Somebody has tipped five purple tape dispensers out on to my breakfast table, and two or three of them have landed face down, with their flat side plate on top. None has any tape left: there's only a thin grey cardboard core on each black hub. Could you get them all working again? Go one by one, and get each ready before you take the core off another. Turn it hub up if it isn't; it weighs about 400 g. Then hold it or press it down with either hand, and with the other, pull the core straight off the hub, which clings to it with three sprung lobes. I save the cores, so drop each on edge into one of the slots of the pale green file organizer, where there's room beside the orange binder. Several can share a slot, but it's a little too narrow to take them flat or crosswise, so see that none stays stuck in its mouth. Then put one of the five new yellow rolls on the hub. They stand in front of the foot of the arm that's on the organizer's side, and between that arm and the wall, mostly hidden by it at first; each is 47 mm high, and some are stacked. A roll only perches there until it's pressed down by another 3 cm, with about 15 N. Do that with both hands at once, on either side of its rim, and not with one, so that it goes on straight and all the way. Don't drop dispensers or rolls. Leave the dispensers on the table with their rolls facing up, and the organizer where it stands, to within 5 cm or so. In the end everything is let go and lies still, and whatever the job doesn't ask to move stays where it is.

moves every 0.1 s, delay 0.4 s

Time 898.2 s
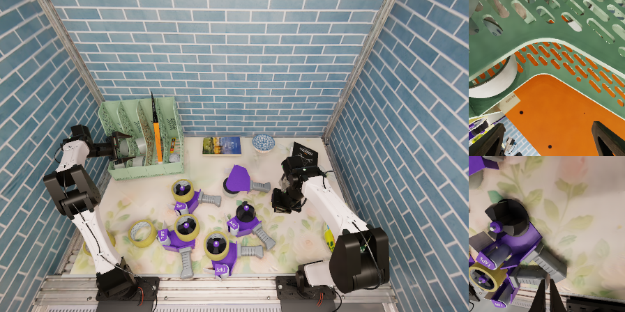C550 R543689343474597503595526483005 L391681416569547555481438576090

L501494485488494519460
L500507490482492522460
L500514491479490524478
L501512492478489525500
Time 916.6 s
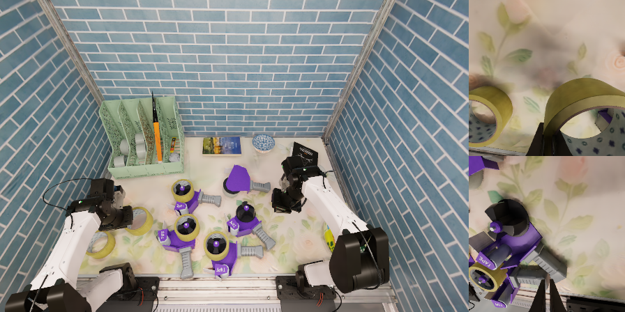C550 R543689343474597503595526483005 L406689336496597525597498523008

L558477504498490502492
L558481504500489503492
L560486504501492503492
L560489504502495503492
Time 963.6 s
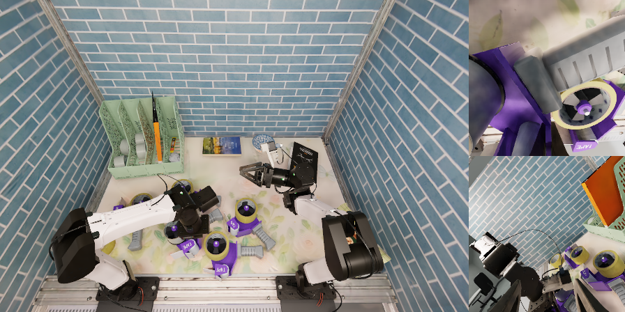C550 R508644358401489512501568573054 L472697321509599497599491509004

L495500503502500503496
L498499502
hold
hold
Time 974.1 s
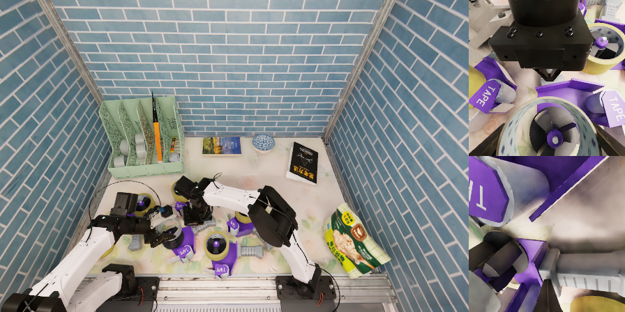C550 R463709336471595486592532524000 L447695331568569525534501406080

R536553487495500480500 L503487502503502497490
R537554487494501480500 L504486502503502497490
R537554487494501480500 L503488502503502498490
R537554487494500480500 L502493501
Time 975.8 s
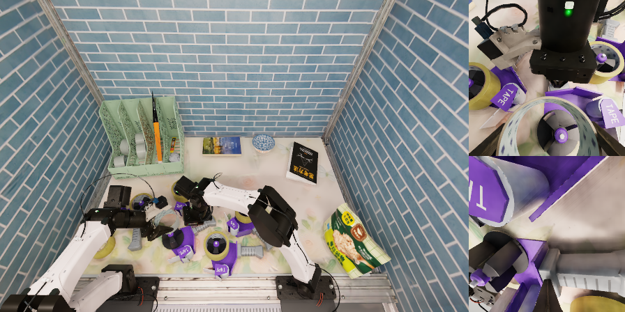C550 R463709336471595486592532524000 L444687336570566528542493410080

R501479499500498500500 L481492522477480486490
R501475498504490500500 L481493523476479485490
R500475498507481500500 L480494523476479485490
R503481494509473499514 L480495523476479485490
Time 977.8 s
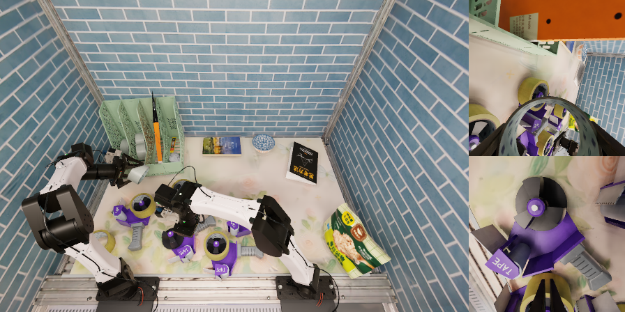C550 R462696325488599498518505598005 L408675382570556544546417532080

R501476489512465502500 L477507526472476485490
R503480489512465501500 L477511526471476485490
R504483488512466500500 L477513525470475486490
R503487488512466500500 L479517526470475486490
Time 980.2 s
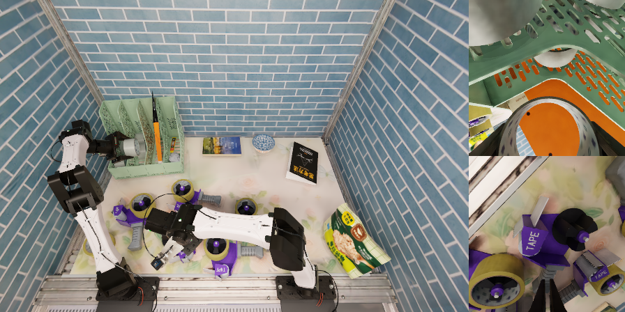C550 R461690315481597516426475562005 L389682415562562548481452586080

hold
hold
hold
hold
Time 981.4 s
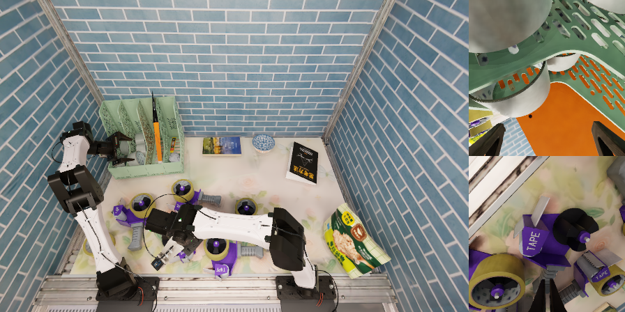C550 R461690315482597516426476562005 L389684415562562548481453586090

L501492493
L502489486
L505484471500503502460
L507474459502506505460
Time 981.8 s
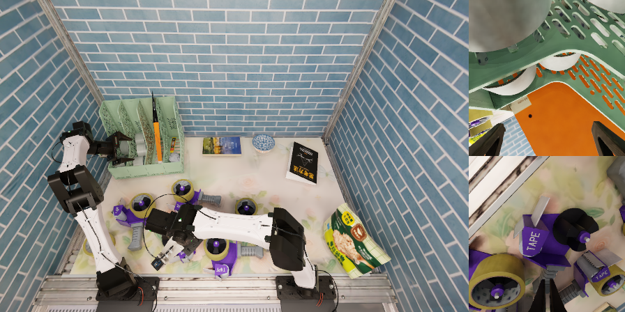C550 R461690315482597516426476562005 L389683415562562548481452586090

L507472446503513511474
L505478436504519516494
L503492429502523520500
L502504424500526521500
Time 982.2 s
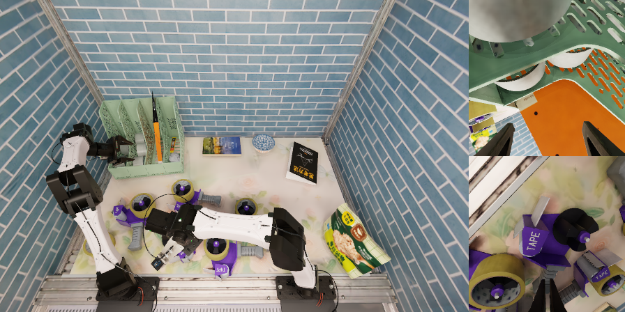C550 R461690315482597516426476562005 L392683409564563544483455588051

L498510423499527522500
L494510423500528523500
L489510423500528524500
L486510423500529524500
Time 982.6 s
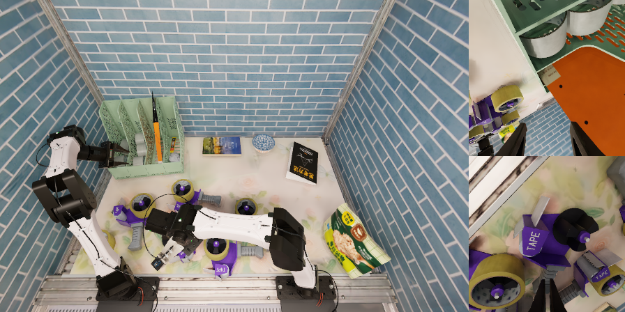C550 R461690315482597516426476562005 L393677391561571536506451587045

L482512425500529524500
L480514425499530523500
L476516427498530523500
L474516428498530523500
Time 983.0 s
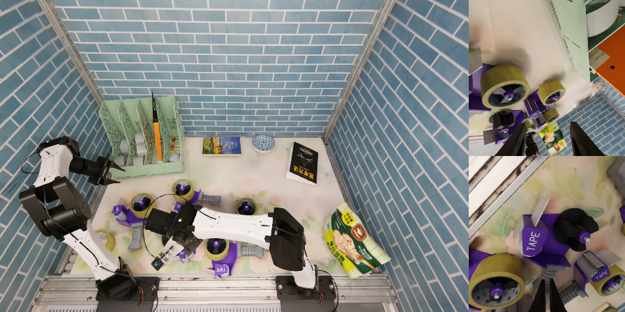C550 R461690315482597516426476562005 L391679369553582522537455581045

L471516430498530523500
L468517432499531524500
L463519437499531524500
L461521441499531524500
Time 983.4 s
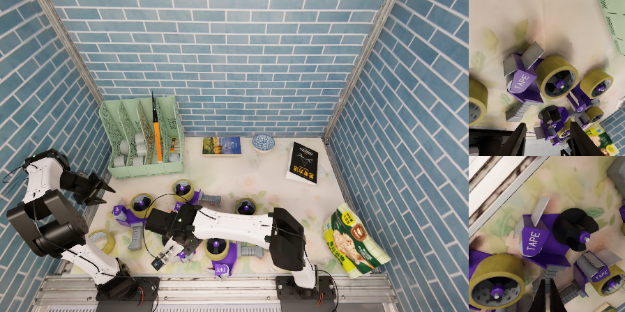C550 R461690315482597516426476562005 L385683348538592510564465569045

L462524452498529521500
L465525461498527520500
L473523475498522516500
L481520484499518513500
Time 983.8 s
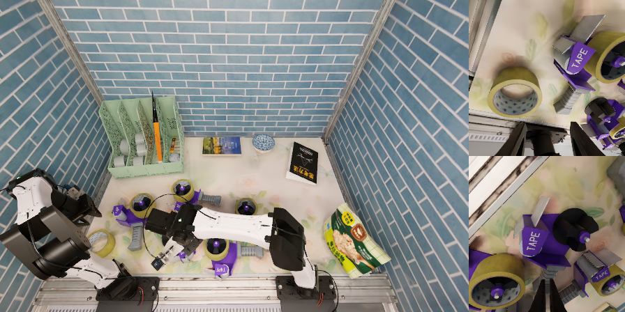C550 R461690315482597516426476562005 L376688328521598503584481550045

L487512493500512510500
L491506495500507507500
L494502496500504505500
L496502495499502504500
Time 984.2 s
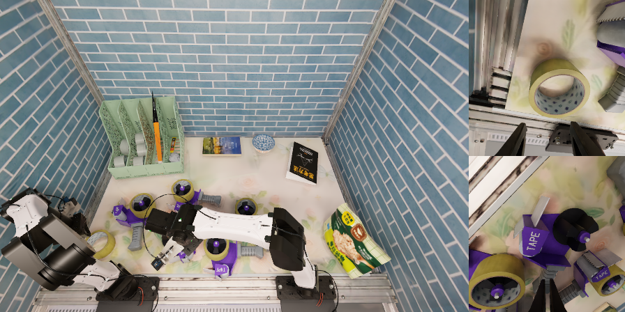C550 R461690315482597516426476562005 L368696319507600499595493532045

L498502494499502503500
L499501494
L500501495
L500501497
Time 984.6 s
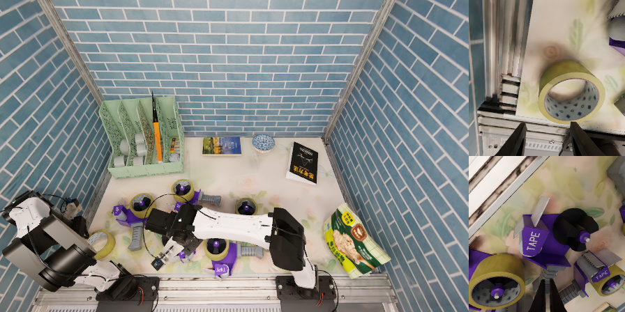C550 R461690315482597516426476562005 L366697319503600500596497527045

L501501498
hold
hold
hold
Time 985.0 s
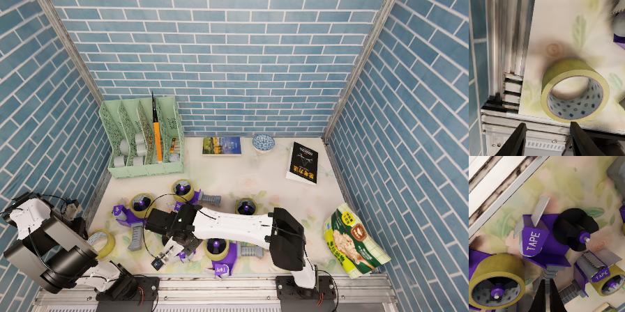C550 R461690315482597516426476562005 L366697318501600499597499525045

hold
L499504500
L498509500
L496516500
L495521500
L495524501
L496525503
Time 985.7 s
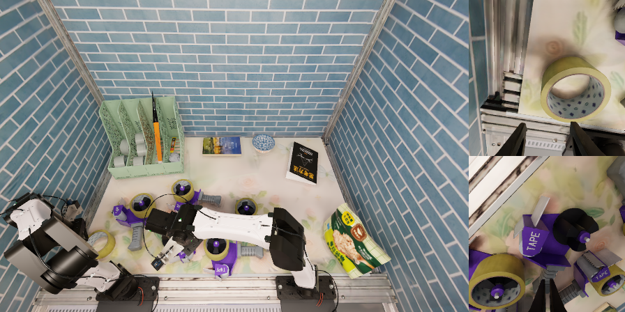C550 R461690315482597516426476562005 L367698317501600498597499525045

L496523503
L496521504
L496520503
L497519503
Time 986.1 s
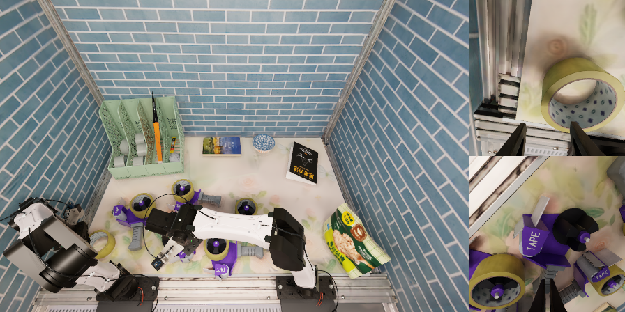C550 R461690315482597516426476562005 L366704316502600498597499526045

L497514503
L497509503
L498505502500500499460
L499504501500500499460
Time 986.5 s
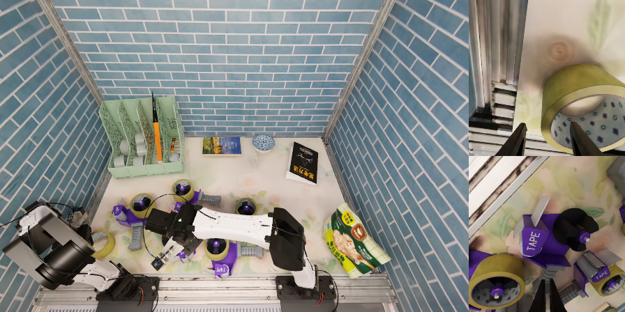C550 R461690315482597516426476562005 L366710317501600499597499526045

L501504500499500498476
L501504500499500498491
L501504500499500498492
L501504500499500498493
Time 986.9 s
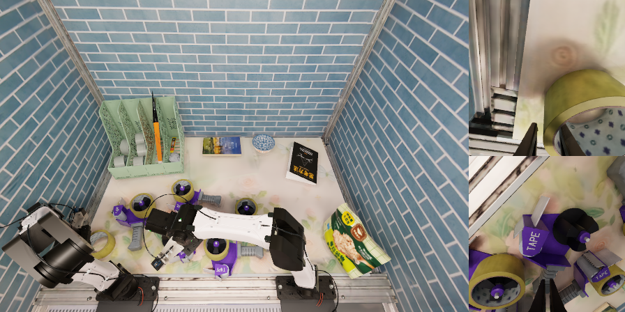C550 R461690315482597516426476562005 L365711317500600499597500526009

L501504500499500499493
L501495500
L501487500
L501476501500501499493
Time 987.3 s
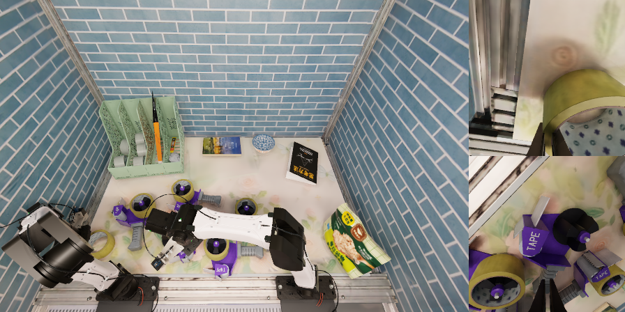C550 R461690315482597516426476562005 L365711317500600499597500526008

L501465502500503499493
L513454503501510500493
L527447503501516500493
L550447503500522500493
L566450505499526499493
L576460503498527498493
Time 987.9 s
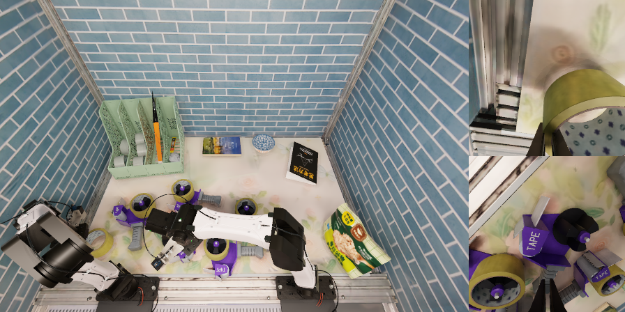C550 R461690315482597516426476562005 L364705318501600498597499524008

L578466500498525497493
L578474499498523498493
L578478499498521498493
L577484500499519499493
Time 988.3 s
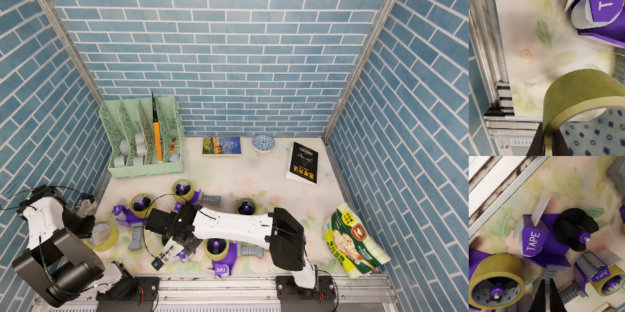C550 R461690315482597516426476562005 L381691322499600500600501495008

L574488501499517499493
L564496502500513500493
L554503504501510499493
L535509505502505499493
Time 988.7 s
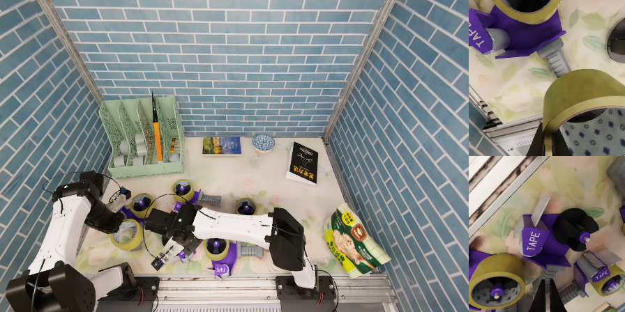C550 R461690315482597516426476562005 L407686324500600498592500460008

L521512506503502499493
L510509503
L505504502
L504499502
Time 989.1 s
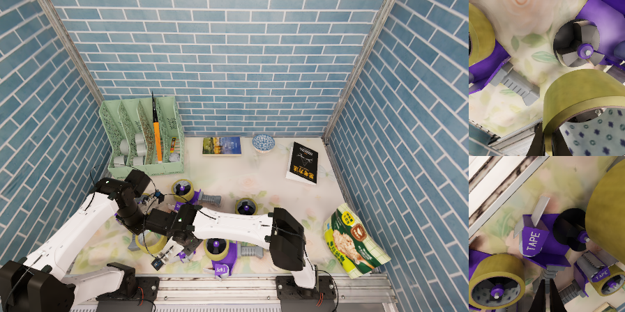C550 R461690315482597516426476562005 L427687324498600497581499441008

L503498501
L502498500
L502498499
L502498499
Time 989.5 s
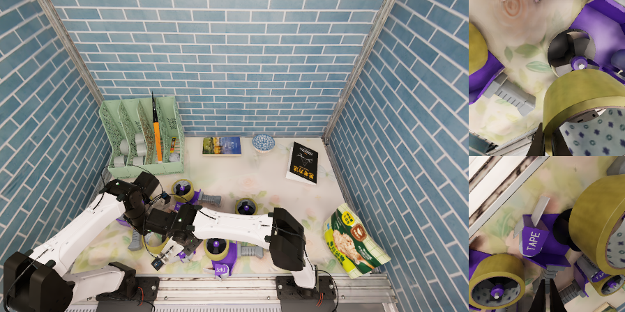C550 R461690315482597516426476562005 L428690325499600498581500442008

L502498499
L501498499
L500498500
L500498500
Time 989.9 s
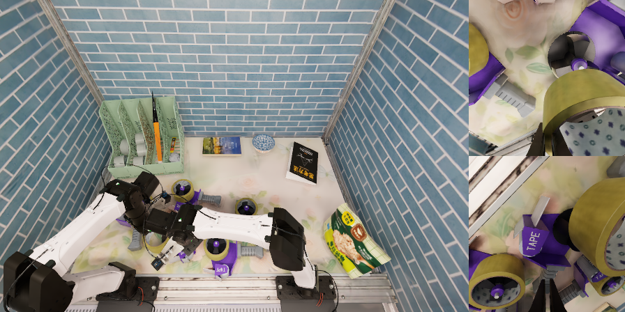C550 R461690315482597516426476562005 L429690325499600498582500442008

L500498500
hold
hold
hold
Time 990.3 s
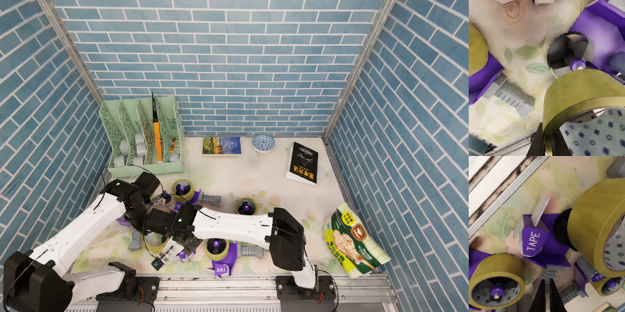C550 R461690315482597516426476562005 L429690325499600498582500443008

hold
R502493503500502500500
R504486506500505500500
R513479518500509500500
R520473529500512501500
R533474545500516501500
R541472553501518502500
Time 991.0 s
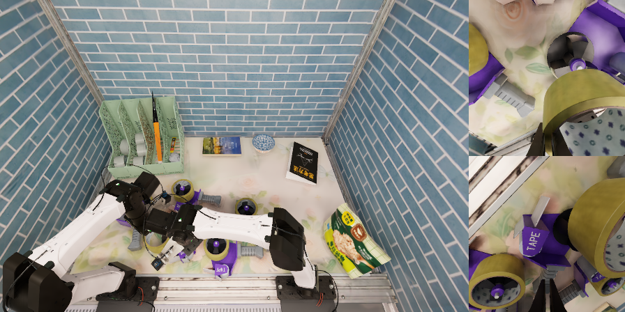C550 R461690315483597516426477562005 L429690325499600499582500443008

R545472555501519503500
R547478554501519502500
R548485552500518500500 L504500506
R547490552500518500500 L508500511
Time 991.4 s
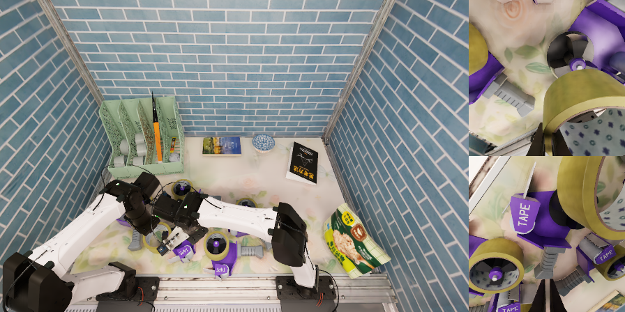C550 R469686328486597518436478573005 L429690325499600498582500443008

R547491552500517500500 L514504519
R545490552500517501500 L518509523499500501493
R543492552501516501500 L515515521
R540493553501515501500 L512518518500499501493
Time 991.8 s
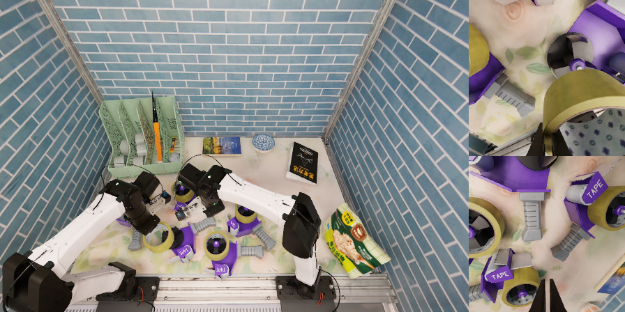C550 R484682348490597521455477586005 L429689326499600499582500442008

R532503546501513500500 L507518512
R527512539499511500500 L504518507
R516516524499508500500 L501519503
R505515516501505501500 L500521500
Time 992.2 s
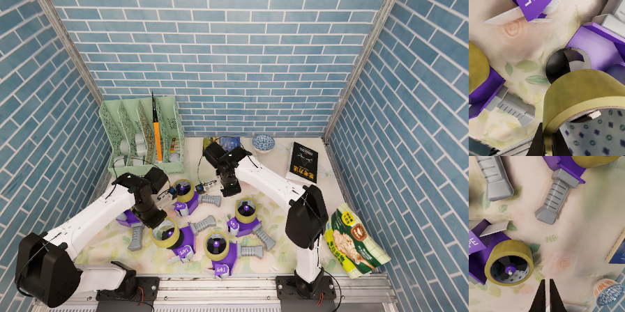C550 R500681366494597524474475593005 L434692331498600497581500441008

R498508509 L499518499
R497506504 L499513499
R498503503 L499510499
R499503502 L499510498
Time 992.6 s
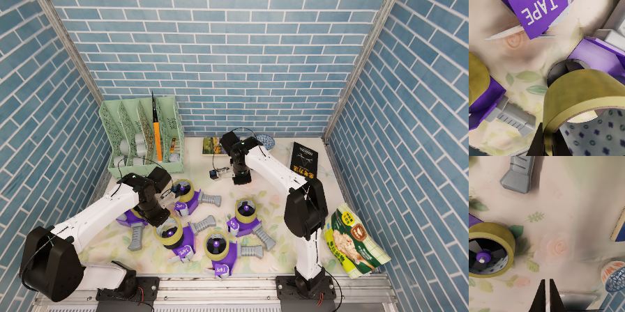C550 R509685376498597523485477596005 L435695333499600498581500442008

R500503501 L499510498
R500503501 L499510497
R500502501 L498508498
R500502501 L499505499
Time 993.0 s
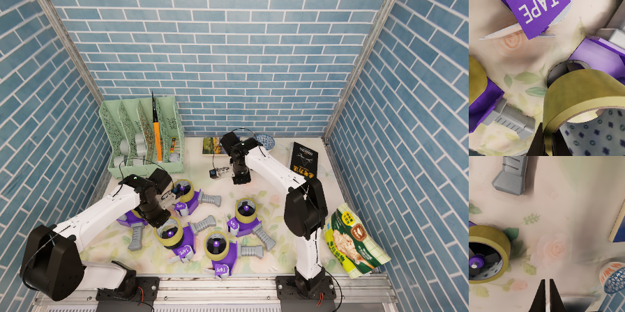C550 R508686377497597525486475596005 L435696333499600498581500442008

L499502500
hold
hold
hold
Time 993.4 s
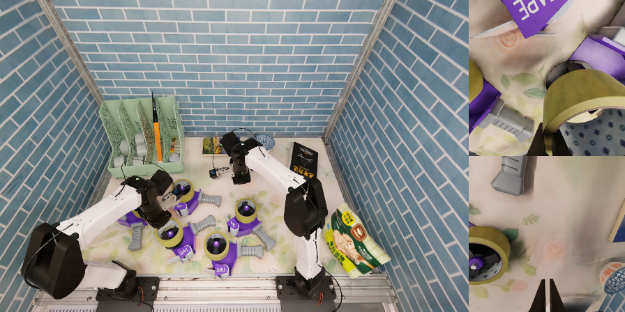C550 R508686377497597525486475596005 L435698333498600497581500442008

hold
L500504499
L500507499
L500509500
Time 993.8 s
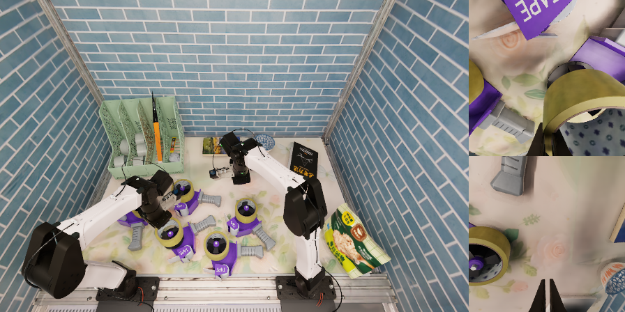C550 R508687377497597524486476596005 L435698333498600498582500442008

L500509501
L500506501
L500503500
R497499492500498500500
R495500484500496500500
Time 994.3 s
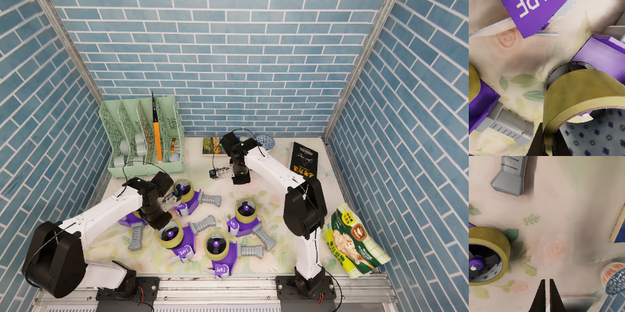C550 R508687377497597524486476596005 L435701333498600498582500442008

R489500469500492500500 L500501499500500500521
R483497455500488500500 L500501499500500500521
R472488445503484502500 L500496499500500500516
R465484441504482504500 L500490500
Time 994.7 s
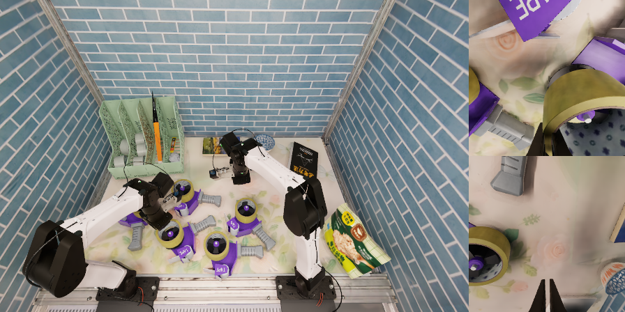C550 R508688376498597524486476596005 L435701333498600498582501442008

R460487441504482504500 L500481501
R458491442503482503500 L500472501
R455494445502483503500 L501468503501500499500
R453495447502483502500 L500468501500500498500
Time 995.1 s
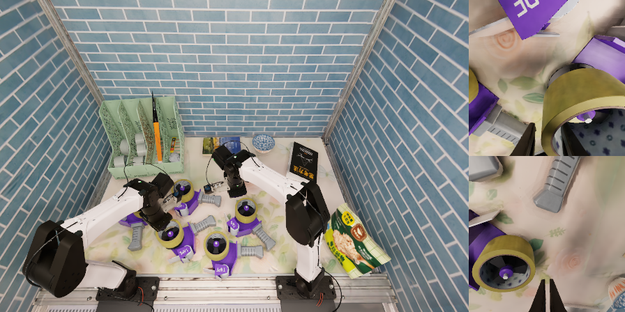C550 R500690360496598521470479593005 L434702332497600497582501442027

R450495451501483502500 L500478499496502494500
R446497455501483502500 L500486499493503489500
R442500461501484502500 L500493500491505487479
R443503463500484500500 L502496501491506485479
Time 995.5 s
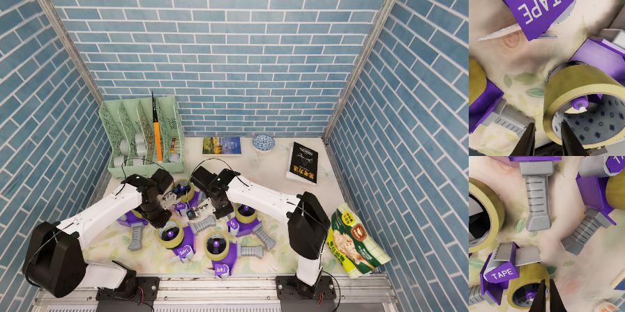C550 R485690340490598520451478584005 L435695334497600497582501442027

R449504470500485500500 L506496501492507486490
R455504476500486500500 L506495501494507486500
R471506484500489499500 L506494501496506488500
R481507490500491499500 L505494501497505490500
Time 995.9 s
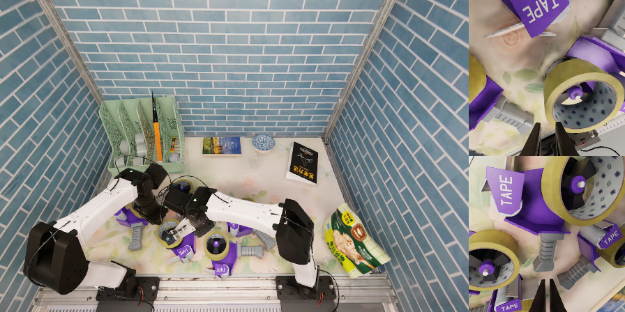C550 R465690326484597518436476573005 L434693334506599490581489442004

R492504493500494498500 L505493501498504493500
R497500495500495499500 L504493502499502495500
R498496495500496500500 L503493502500501496500
R499495495500496500500 L502494502500501497500
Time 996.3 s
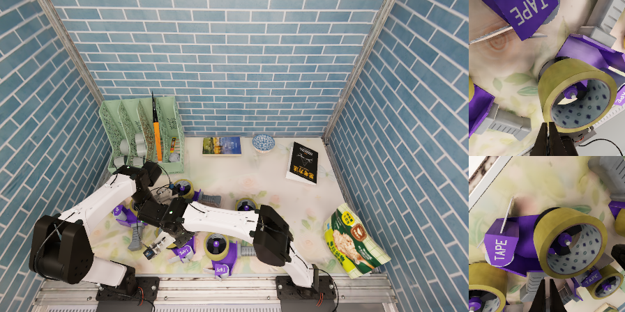C550 R453694321482597517429475566005 L434694334515597483577478440003

R499496495500497500500 L502494502
R499496495500497500500 L502495501
R499496496 L501497500
R499496497
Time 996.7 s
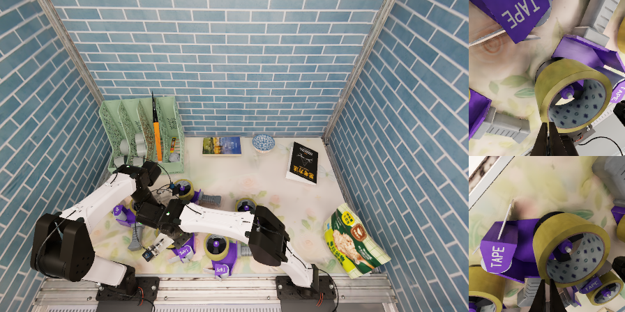C550 R452695321483597517428476565005 L435694334517597482575475439003

R499497499
hold
hold
hold
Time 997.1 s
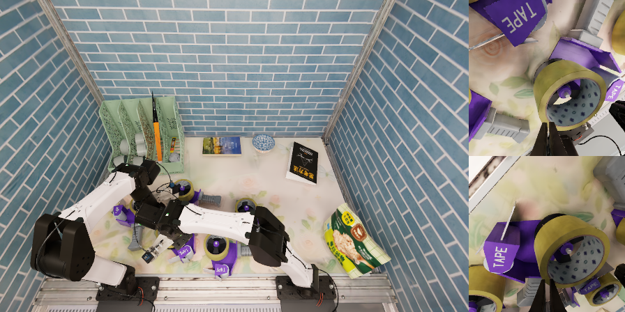C550 R452694320483597517426476563005 L436692334519596482574474438003

hold
R498506498 L499506501
R497511497 L499512502
R497513497 L499514501
R498515497 L499515500
R500517499 L499513499
R501517499 L499512500
